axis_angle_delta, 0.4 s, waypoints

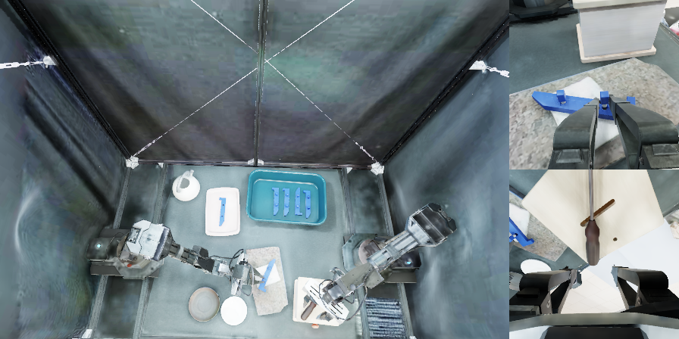R -204 -196 174, -27 24 -93, -67 -75 0, 46. L -96 -31 57, -18 -92 -35, -98 19 0, 8. Camera -219 19 1258, 45 -1 -89, 2 -100 2

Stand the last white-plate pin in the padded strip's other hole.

right position: 0.0 0.0 -0.1; rotation: -0.14 -0.64 0.75 0.7; gripper: 4.6
left position: -0.2 0.0 -0.7; rotation: 0.79 -0.36 -0.50 0.9; gripper: 0.2
